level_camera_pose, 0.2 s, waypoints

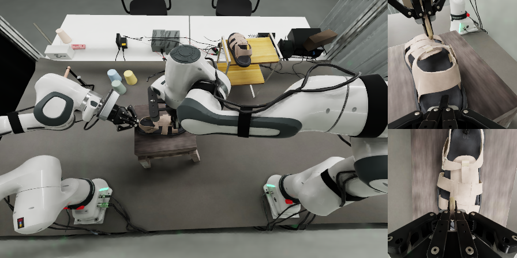R -75 590 285, -17 99 -2, -18 -1 98, 5. L -230 628 287, 77 62 -18, -25 2 -97, 1. Camera 932, 2 92 40, 100 -2 0
R481647321483599498482499598005 L443657322577562482475502403001

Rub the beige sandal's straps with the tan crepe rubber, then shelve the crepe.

R475648327485599497481501598000 L442664322573565481475500403000
